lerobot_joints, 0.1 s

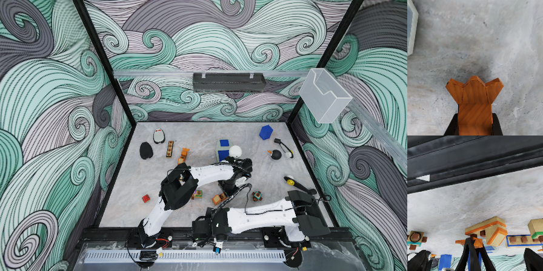R joints 91 102 72 -69 28 -72, 72 -20 82, 47 -13 -87, 27 96 0, 95. L joints -61 124 98 -66 0 -1, 194 -55 42, -1 2 -100, -86 -51 0, 29. Camera -138 68 869, 66 -1 -75, 0 -100 0
{"right_j1.pos": 91.1, "right_j2.pos": 102.1, "right_j3.pos": 72.4, "right_j4.pos": -69.1, "right_j5.pos": 27.5, "right_j6.pos": -71.6, "right_grip.pos": 97, "left_j1.pos": -60.6, "left_j2.pos": 123.7, "left_j3.pos": 98.4, "left_j4.pos": -66.0, "left_j5.pos": 0.2, "left_j6.pos": -1.5, "left_grip.pos": 30}

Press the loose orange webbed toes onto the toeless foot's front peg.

{"right_j1.pos": 91.1, "right_j2.pos": 102.1, "right_j3.pos": 72.4, "right_j4.pos": -69.1, "right_j5.pos": 27.5, "right_j6.pos": -71.6, "right_grip.pos": 97, "left_j1.pos": -60.6, "left_j2.pos": 122.9, "left_j3.pos": 100.5, "left_j4.pos": -67.6, "left_j5.pos": 0.3, "left_j6.pos": -1.5, "left_grip.pos": 0}
